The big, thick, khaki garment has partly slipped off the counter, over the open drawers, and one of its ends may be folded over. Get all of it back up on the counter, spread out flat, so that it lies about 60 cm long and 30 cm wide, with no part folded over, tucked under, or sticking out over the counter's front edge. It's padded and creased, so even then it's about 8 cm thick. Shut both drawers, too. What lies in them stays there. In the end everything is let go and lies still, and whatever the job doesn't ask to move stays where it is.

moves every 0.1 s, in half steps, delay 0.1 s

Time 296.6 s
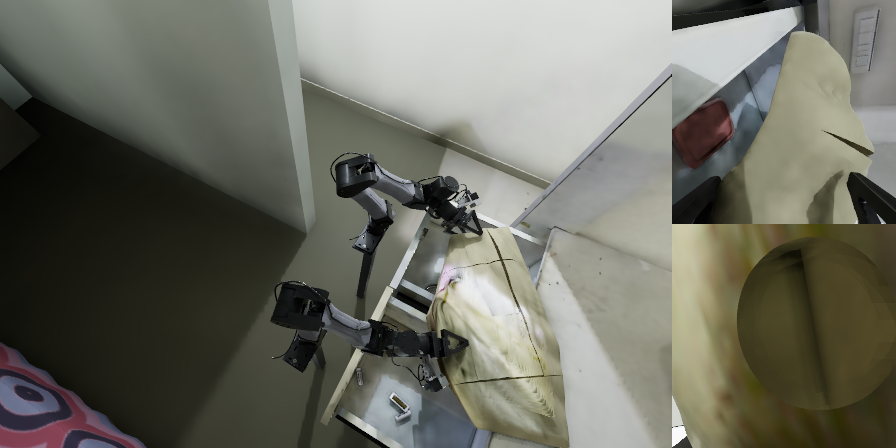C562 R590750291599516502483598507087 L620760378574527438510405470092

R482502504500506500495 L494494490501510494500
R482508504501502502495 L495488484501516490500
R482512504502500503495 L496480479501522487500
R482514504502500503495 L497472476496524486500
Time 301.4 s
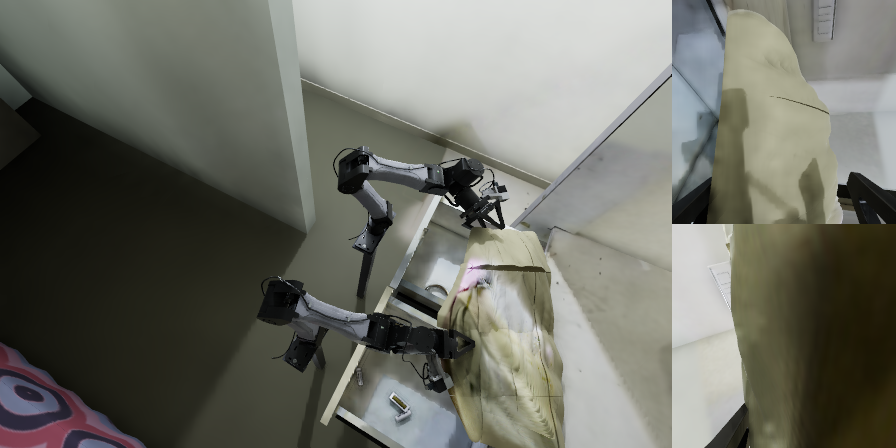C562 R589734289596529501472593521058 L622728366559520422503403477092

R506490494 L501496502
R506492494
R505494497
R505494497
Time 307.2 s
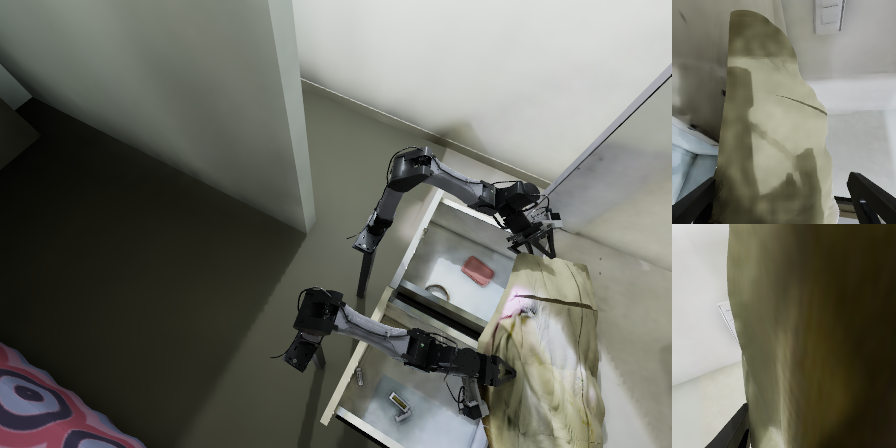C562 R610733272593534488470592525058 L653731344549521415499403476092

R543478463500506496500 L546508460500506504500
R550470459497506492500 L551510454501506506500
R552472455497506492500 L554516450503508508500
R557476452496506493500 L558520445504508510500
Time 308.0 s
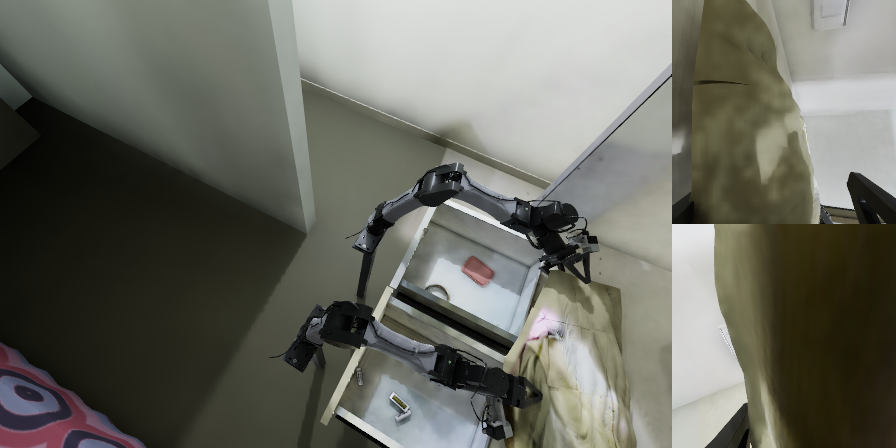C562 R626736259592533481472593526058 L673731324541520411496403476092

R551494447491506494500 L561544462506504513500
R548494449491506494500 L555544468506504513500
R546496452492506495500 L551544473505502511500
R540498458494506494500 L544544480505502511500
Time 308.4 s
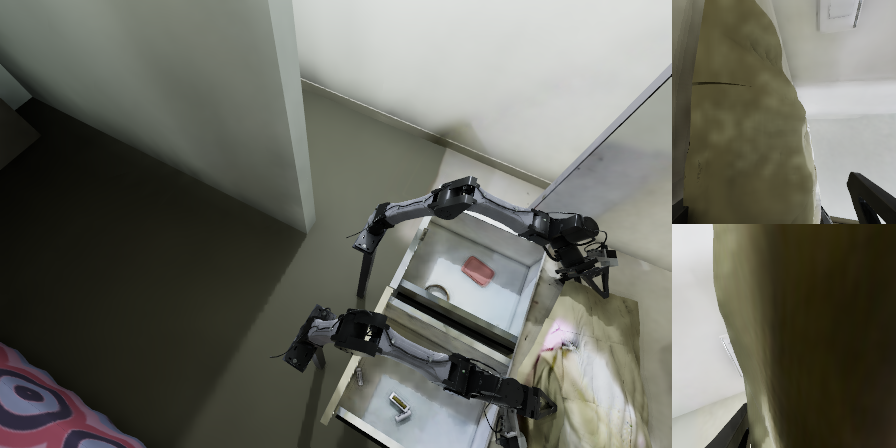C562 R633738253592531478474594524058 L683734316538521410496403476092

R534498464495504496500 L539544483504502510500
R526498470495504496500 L532532491503500505500
R519498474 L526524496502500503500
R513498480 L520518516503496501500
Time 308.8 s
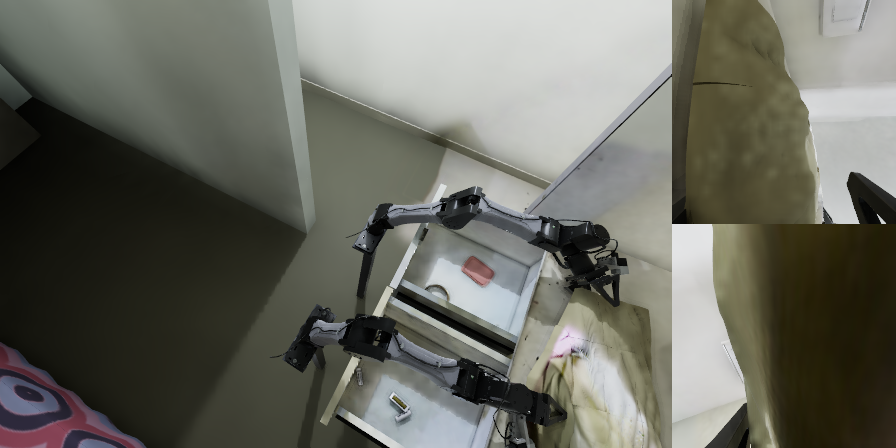C562 R637738250593529476476595522058 L688735312538520409495403477092

R510496482 L519512531503492498500
R507496484 L517518550504488500500
R507496484 L521516567506482501500
R507496484 L515500576507476500500
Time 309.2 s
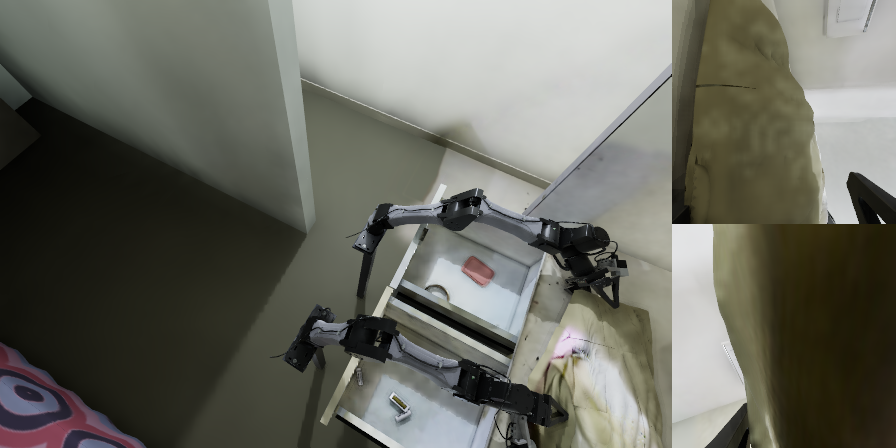C562 R638738249593529476476595522058 L688737313538520409495403477091

R507496484 L516500586510470505500
R506496487 L511498592513464506500
R501494490 L504492597513464506500
R500486496 L497490582512472504500
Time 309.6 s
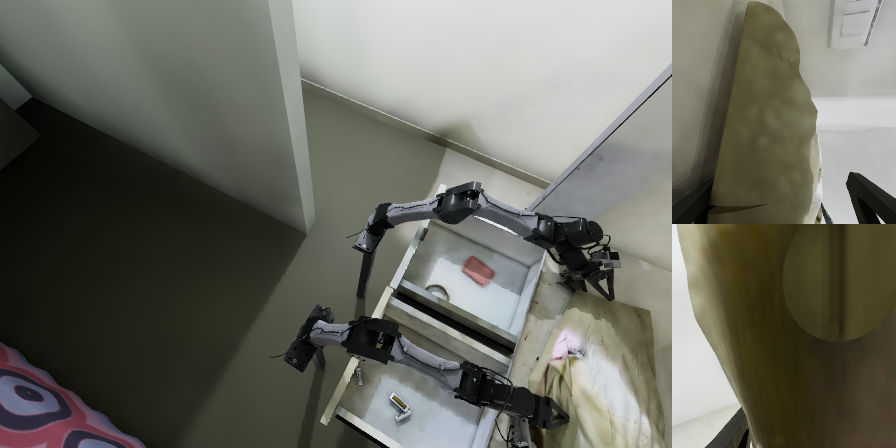C562 R639740248592530475476594522058 L687738319544524413501403474091

R499484498 L493484568508480502500
R499484498 L498484553507486500500
R500486500 L500484545506488499500
R500488500 L504484540506490499500
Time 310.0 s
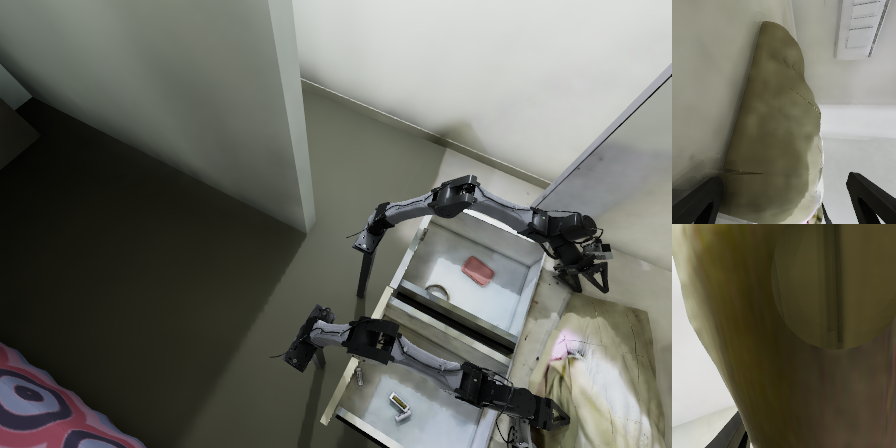C562 R639739248592530475476594522058 L685738323548527417504404472091

R500490500 L504488540506490499500
R498490501 L504490540506490499500
R498492501 L506490539506490499500
R498492501 L505490535505490497500
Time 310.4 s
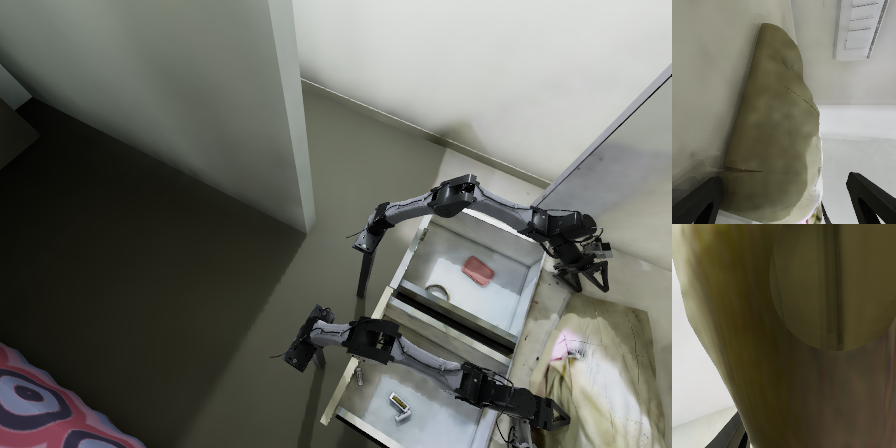C562 R639739247592530475476594522058 L685737325549527417505404471091

R498492501 L503494524503494498500
R498492501 L502502511
R498492501 L500508500
R498492501 L501510497
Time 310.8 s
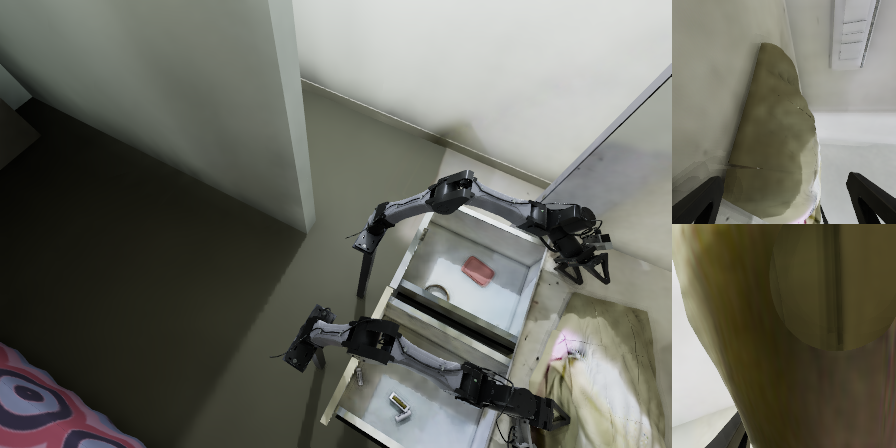C562 R639739247592530475476594522058 L686735329552528420504405470091

R500492500 L501506497
R498492501 L501506497
R500492500 L501506497
R500492500 L501506497
R500494500 L501506497
R500492500 L501506497
R500494500 L501506497
R500494500 L501504497
R498494501 L501504497
R500494500 L501504497
R500494500 L502504499
R500494500 L502504499
R500494500 L502504499
R500494500 L502504499
R500494500502500499517 L500500504507500489500
R500494500502500499517 L499494510514502477500
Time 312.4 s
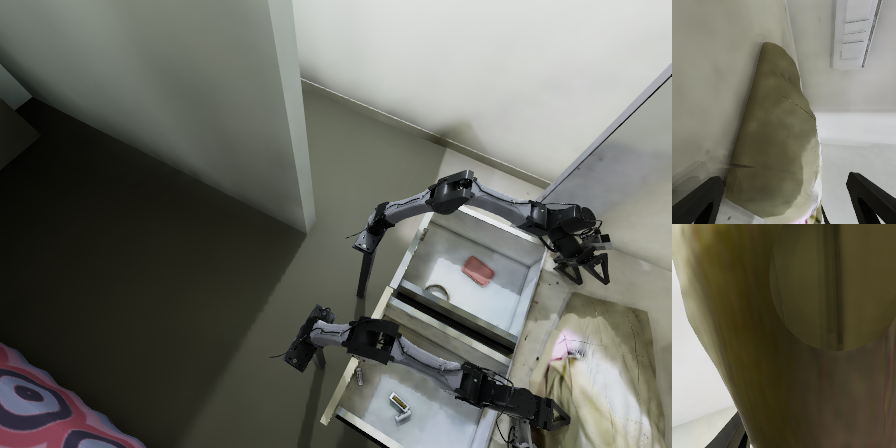C562 R639739247592529475476595522061 L686735329552528420504405470091

R498496501502500499527 L491490527523504462492
R499500503501498502519 L484474543531502448492
R500500504501498502510 L473458559540500435487
R500502504501498502500 L469452571545498429492
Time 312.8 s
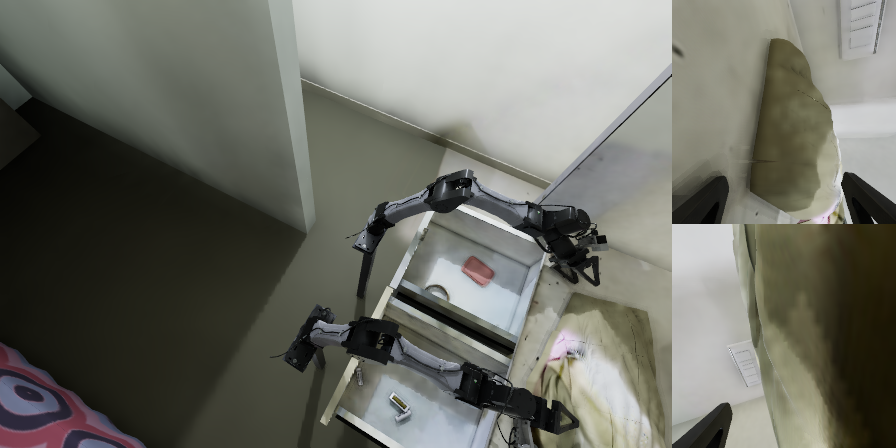C562 R639737247593526475479595521091 L684740331553531421492409459082

R488498510502498499500 L464458551550498429481
R474494514500496496500 L458458527552498429485
R443496522499496498500 L449462490555500430475
R418498528497496499500 L440464460556500432482
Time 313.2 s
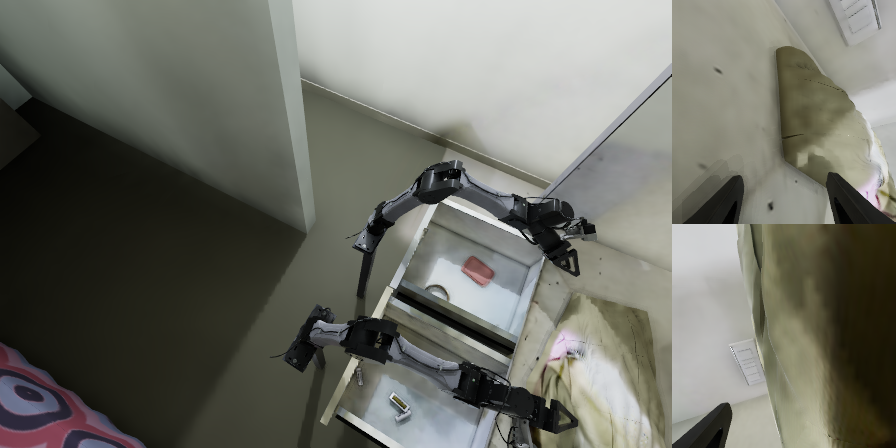C562 R636736248593525475480596521091 L676741339563535431469430436053

R405510526490496506500 L432466436557504433474
R405532522485496517500 L433468434556502434483
R421552514464494530495 L441472443553500438475
R435568510447490543495 L447478449551500442483
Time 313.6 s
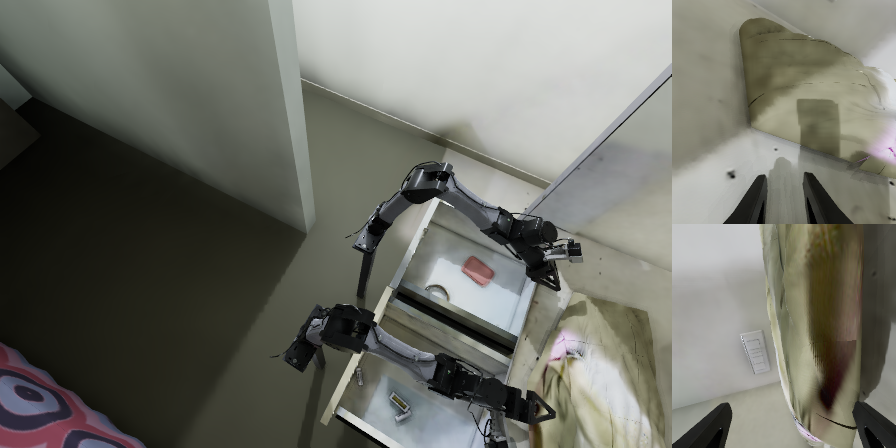C562 R622730251594523474481597516091 L664743327566538435451457424024

R445570511435488548491 L458484448547500451488
R445572511433488551493 L464490447541502460500
R445574511438490551491 L475492445537502465500
R446572512443490548494 L482502441533502470500
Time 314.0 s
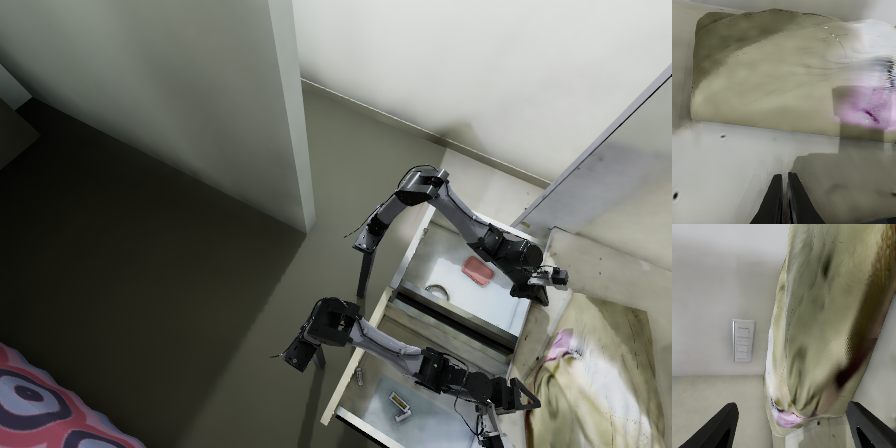C562 R614727253593523471471594480079 L654746314570540441439490421006

R459572514463494539495 L489502445521504480494
R471574514481496533500 L496504448509504487494
R483580511495498529500 L506496468502502492500
R486588508499498529500 L511486484499498494500
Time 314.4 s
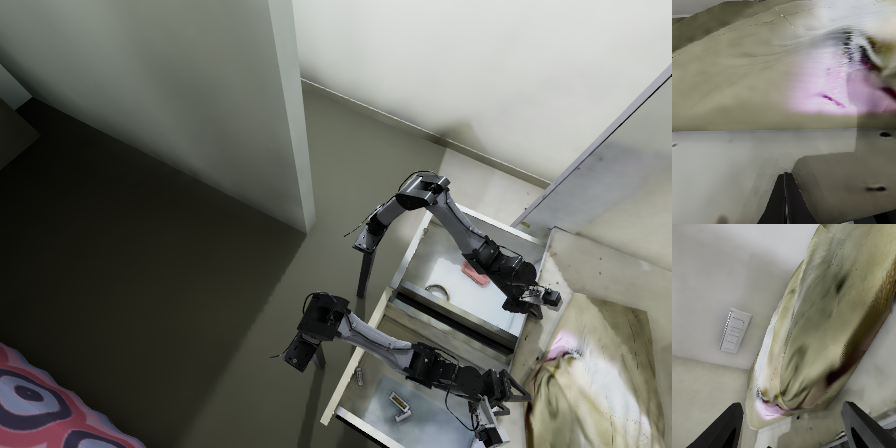C562 R610724254593521469468588465075 L650749307570542442436500423000

R488590507502500529500 L513478487496498493500
R489588509504500528500 L511476488496498493500
R489584509504500526500 L510480489497498495500
R488584507504500526500 L510482489497498495500
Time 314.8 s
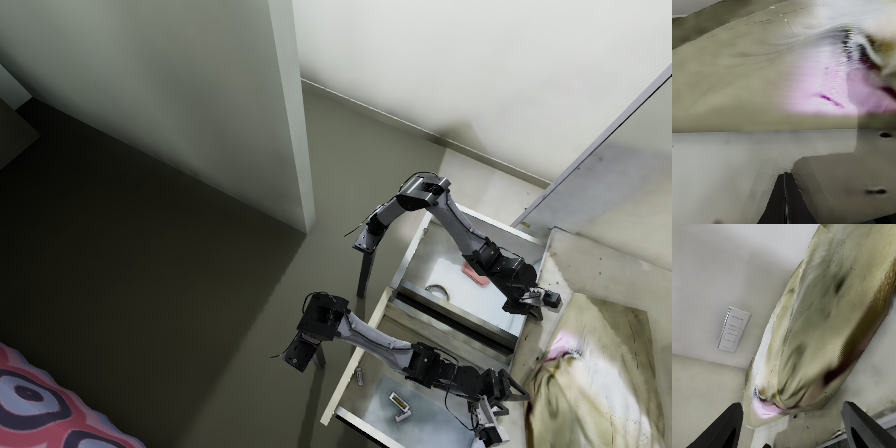C562 R610726254592523469466587464075 L650748307570541442436501423000

R490574506505500523500 L508486490
R495550503503500517500 L503496493
R498528501502500511500 L502500496
R501518502501500506500
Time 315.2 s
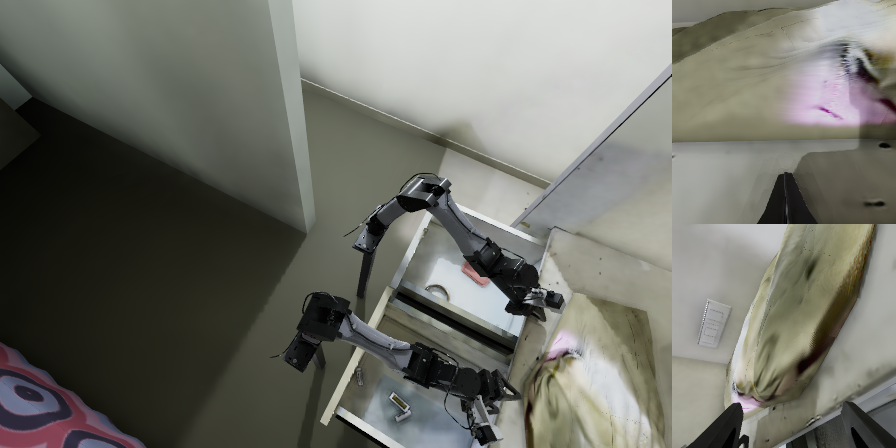C562 R608733254590531469459584465075 L651747306571540442437501423000

R503514501 L502494499
R504508502 L502494499
R506508501 L502496499
R506508501
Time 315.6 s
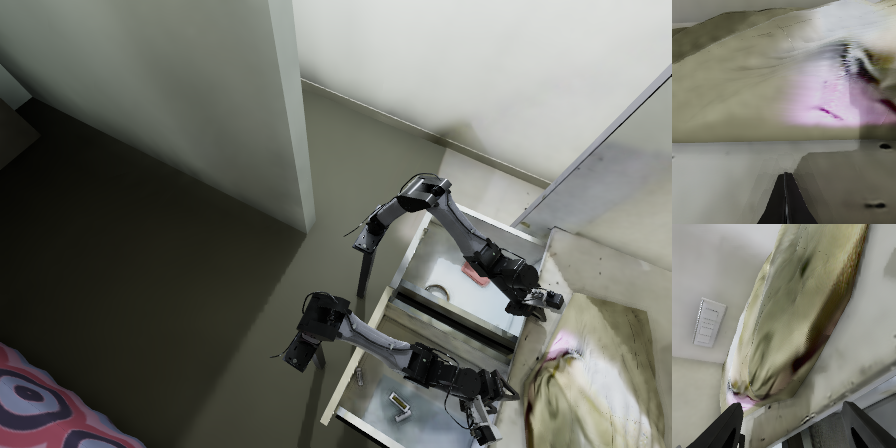C562 R607734254589533469458584465075 L651747306571540442437501423000

R506506501
R506506501
R504506502
R504506502
hold
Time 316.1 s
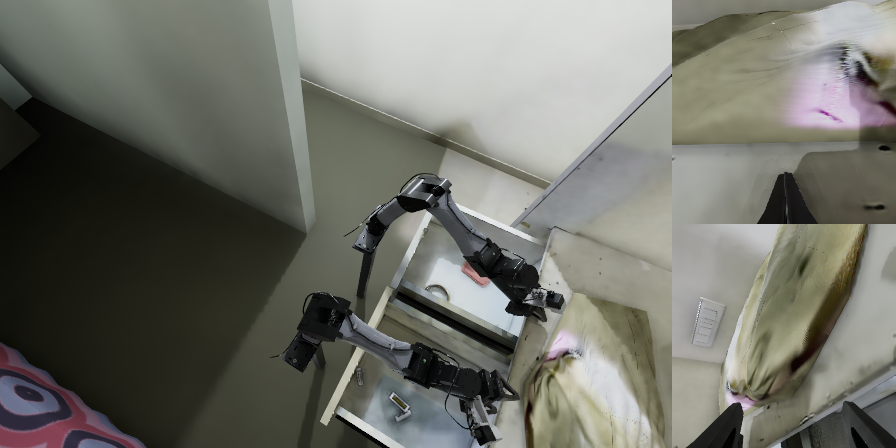C562 R608735254589533469457583465075 L651747305571539442437501423000

hold
hold
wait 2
R494506501490496506500 L507508493501502502500
R487516506482492516500 L517514485504502502500
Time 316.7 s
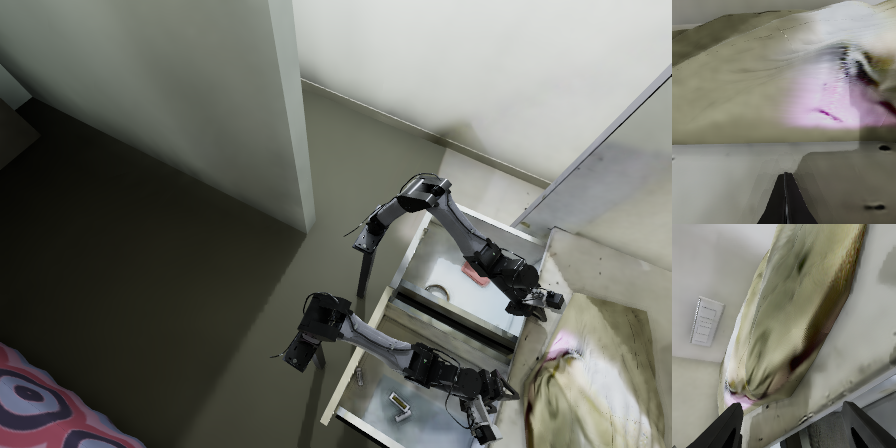C562 R608735255589533470457583465075 L652747305571539442437501423000

R471522514468486525487 L534520472505502504500
R459528521459482533487 L545526462506502506500
R444524528451478538481 L547528461506504506500
R436500533443476538487 L543530466507506507500
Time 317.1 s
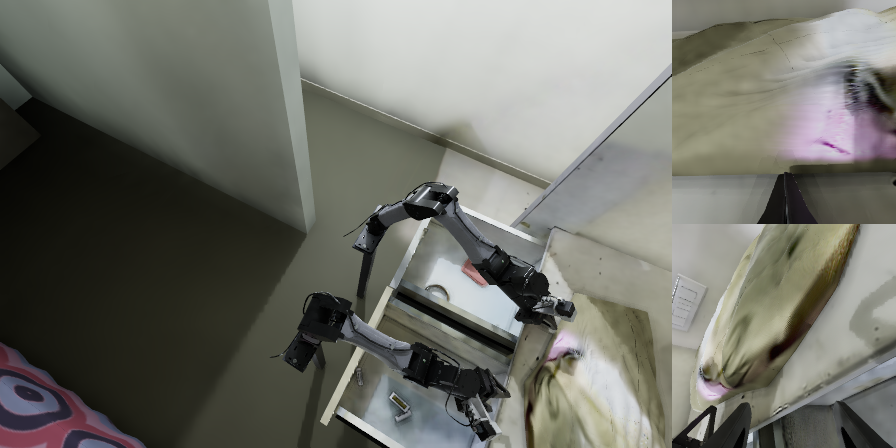C562 R605744257585543471448569450056 L659747298572538442437501423000

R430482535439474534481 L542526469507506507500
R429482533439474534487 L545522470506506506500
R428492531440474535481 L547508473501504502500
R428500528442474539487 L548498475497504499500
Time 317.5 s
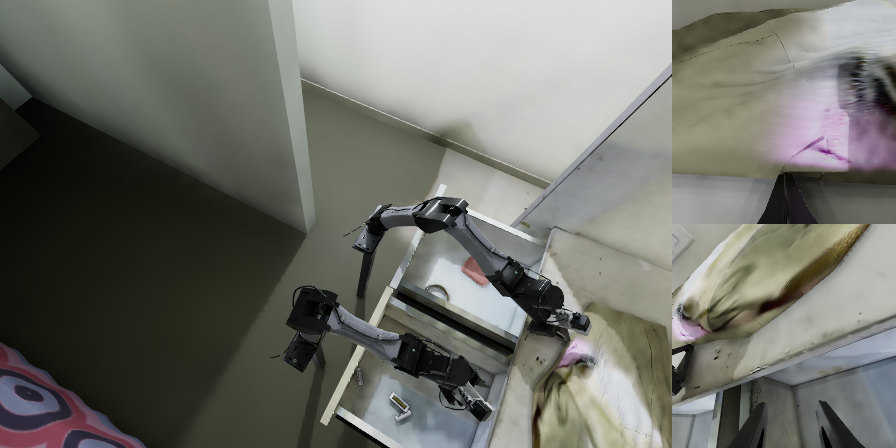C562 R597743262583548470447547429035 L666749292572539442437502423000

R429502530442474539481 L514486500496502498500
R429500530443474538487 L481474526496500498500
R436496530449478532488 L441480556499498503500
R442494527453480527494 L411474580503496508500
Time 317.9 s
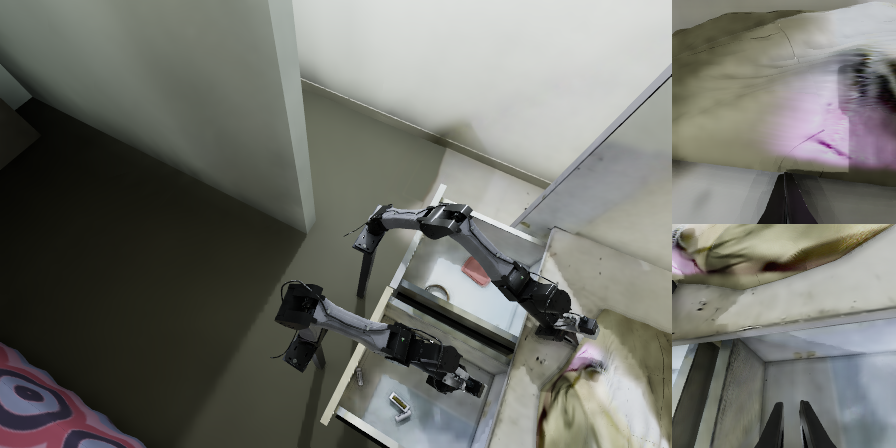C562 R588744268577554467453513413009 L668750292573537442437502422000

R457488522467486516491 L384482601508496514500
R470484516479490508495 L374490612512494519500
R480480510491494501500 L366490617512492519500
R485480507498498497500 L364490618512490519500
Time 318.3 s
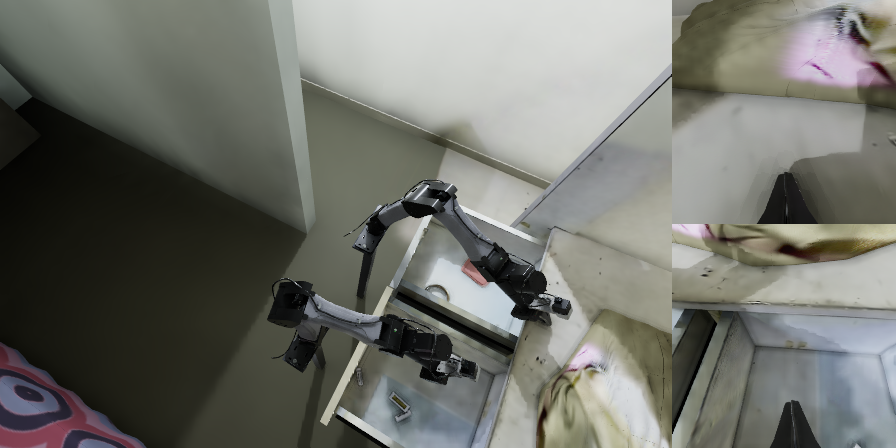C562 R585745271576555465459500409000 L653749306571544445438503422000

R486480504 L363496621513490520500
R486480504 L364504623513490520500
R486480504 L373508617511492521500
R486480504 L382512609510492520500
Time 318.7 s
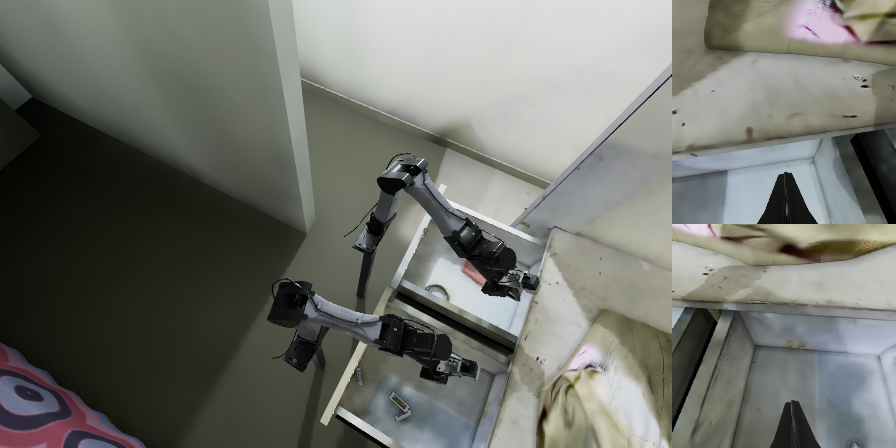C562 R585744271576555465459499409000 L631745324570551449439503420000

R486480504 L411506577506496513500
R488482503 L433504551503498508500
R492492503 L459512533503498508500
R496502500 L472522527504498510500
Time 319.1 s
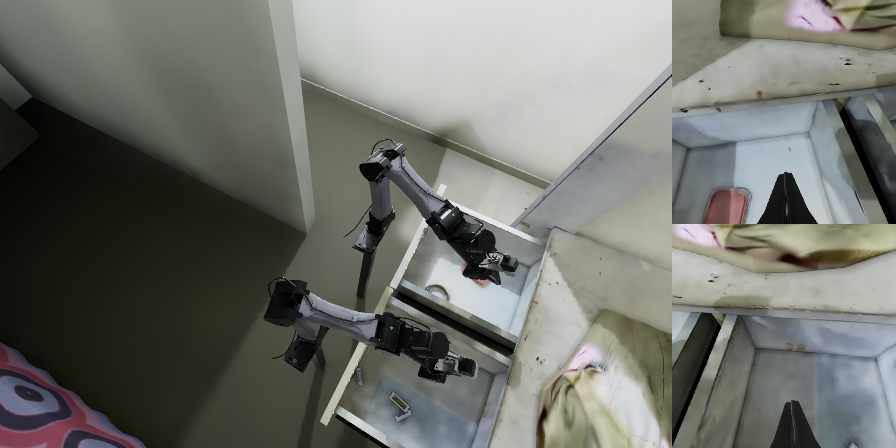C562 R584741271577553465459500409000 L621741331569551449439503421000

R498508501 L480524524504496510500
R500506500 L480524524504496510500
L480522524503496508500
L480522524503496508500
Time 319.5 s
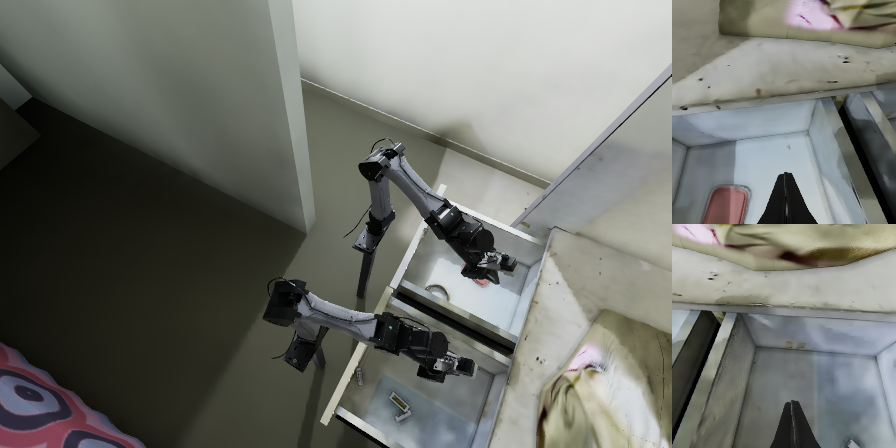C562 R583742272577554465459499409000 L621741331569551449439503421000

L484516520503496508500
L490506511
L496502505
hold
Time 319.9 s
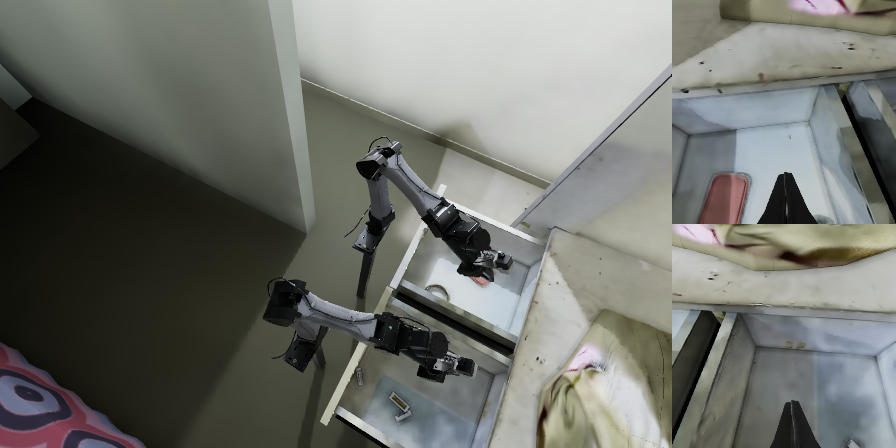C562 R583742272577554465459499409000 L619744334568555451441501420000

hold
hold
hold
R476518508506500513500 L483516518508502509500
R452536514510500524500 L467534537514502519500
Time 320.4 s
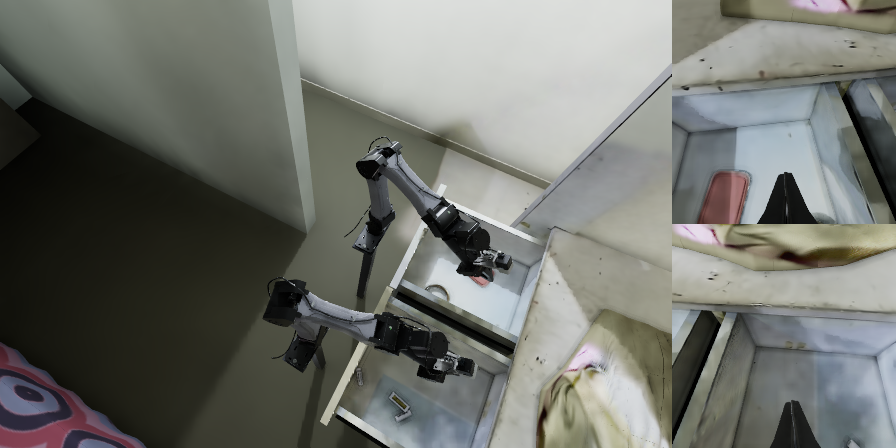C562 R583742272576555465459499409000 L618744334567556451441501419000

R403542518517500539500 L442542574523502533500
R366536523523500544500 L423546603528500541500
R324522521526506550500 L403540636534498550500
R302516523528508556500 L390534656535496556500
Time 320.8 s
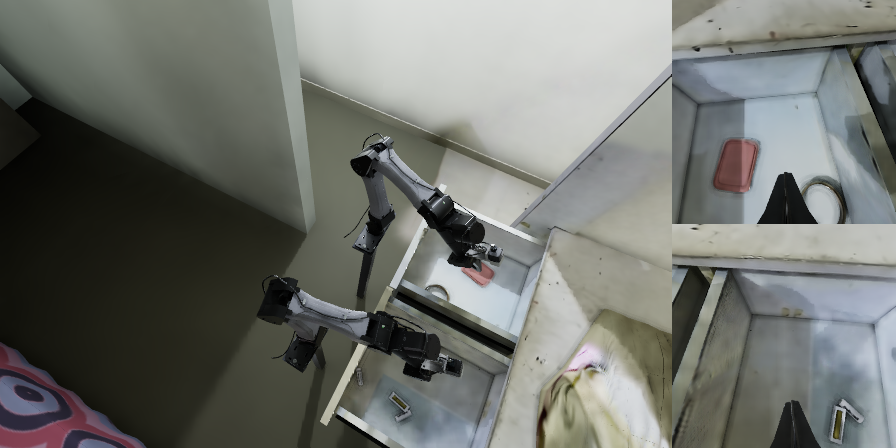C562 R567747274564570470458499409000 L610748348560569460443502418000

R300512531527508554500 L382522654532496555500
R308500540525506551500 L374508642529498550500
R319498554519502538500 L365506620521502541500
R326498564515500528500 L358508608516506533500
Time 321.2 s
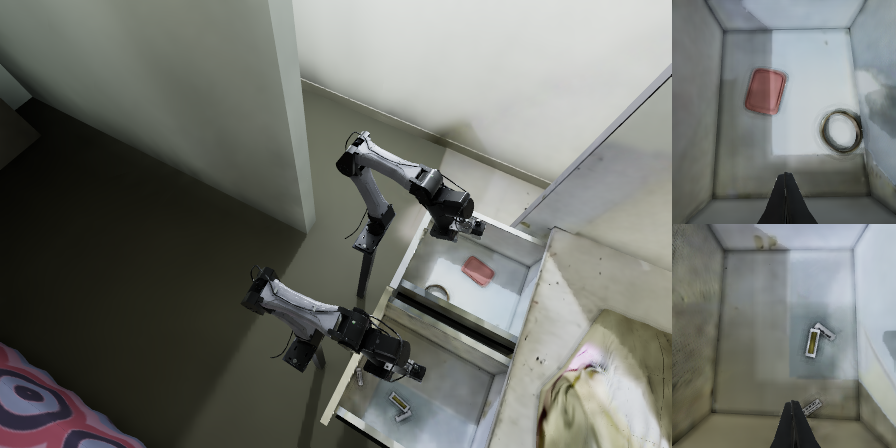C562 R542748276547584474452500412000 L596749370549583474450502413000

R332502575511500521500 L353510597511504526500
R338512580511500521500 L350516592510502524500
R371534569509498518500 L372532571509502522500
R402550554507496515500 L396546556507502519500
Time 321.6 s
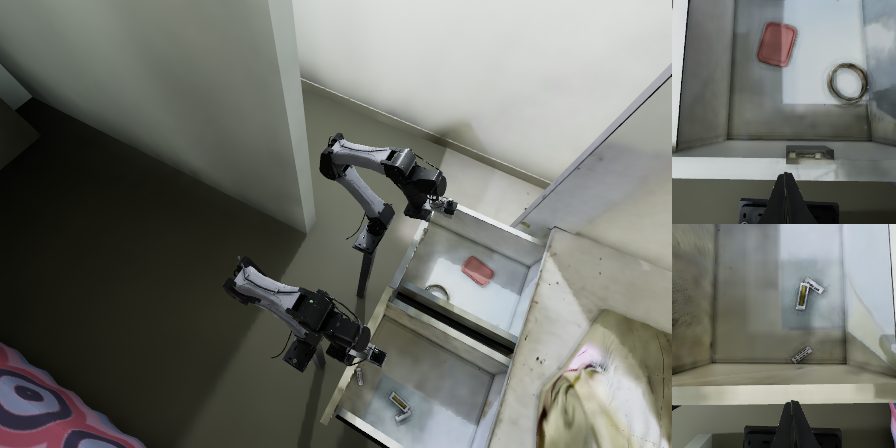C562 R519745285545586474450500413000 L576746386547585477452502412000

R450574529503496508500 L443572526503502512500
R483586511499498498500 L480586503498504504500
R512586493497500495500 L509590485496504500500
R537572477494500490500 L532580468492506495500
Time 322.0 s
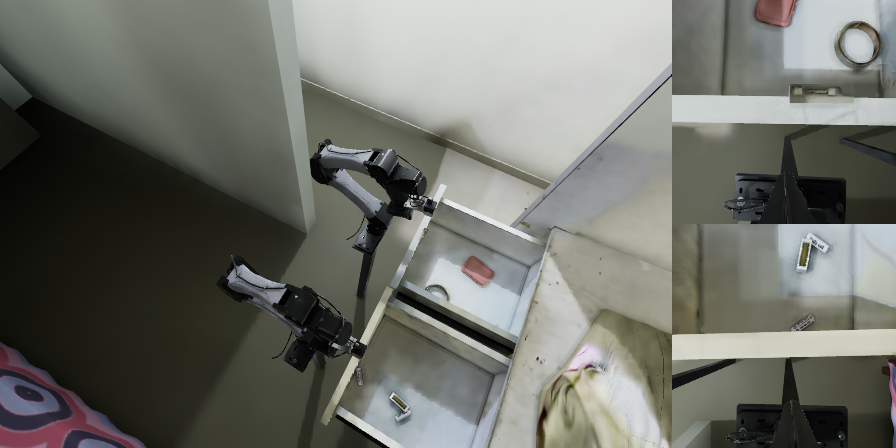C562 R509758290540588476450499413000 L567758392543588479452502412000

R565536461489500483500 L558546454488508489500
R582508451485500476500 L576518445487506482500
R599482443482498471500 L593490437483506477500
R605476439483498473500 L601482435483506477500
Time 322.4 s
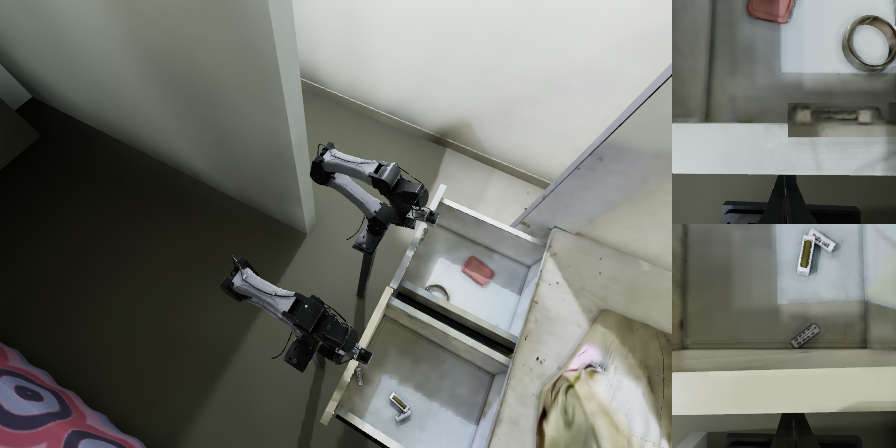C562 R516768286542587475449499414000 L574768388546586477452502412000

R635464422476498458500 L624474422478504469500
R667446405467498443500 L654456406469506451500
R687436395461498435500 L674446393464506442500
R697424388458498429500 L684436387461506435500
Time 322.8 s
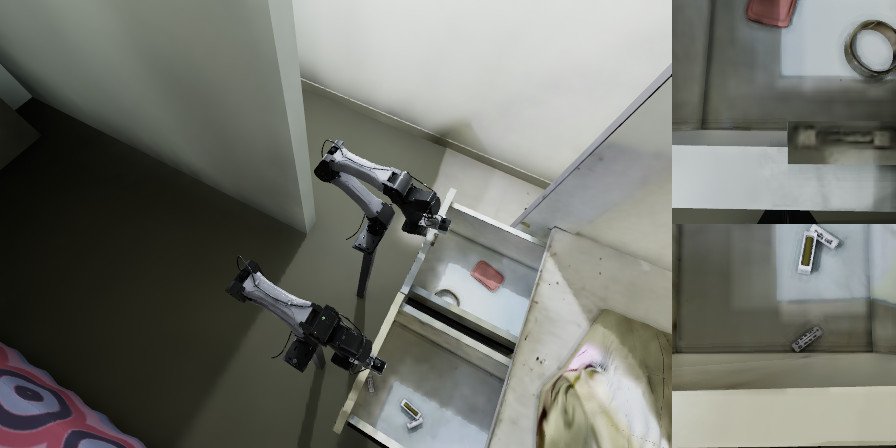C562 R526771281544586474449500414000 L584771382548584476452502412000

R698418390457498428500 L684430387460506433500
R692414392457498428500 L682424388460508433500
R685414396457498428500 L678422393460508433500
R678412400458498429500 L675418395460506433500
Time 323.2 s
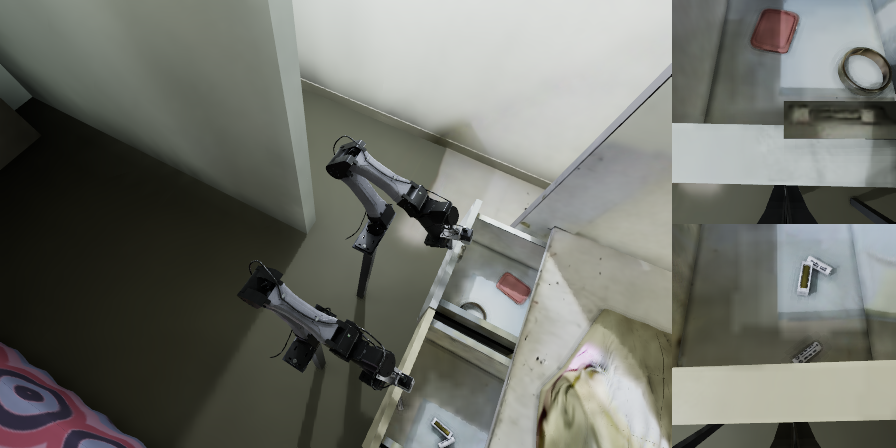C562 R548771268558574466449500414000 L605771370562572469453502412000

R671418404459498434500 L668422399461508435500
R665416409461498437500 L660428405466508439500
R651418417464498442500 L642434414470508445500
R643410422466498446500 L630434421474506450500
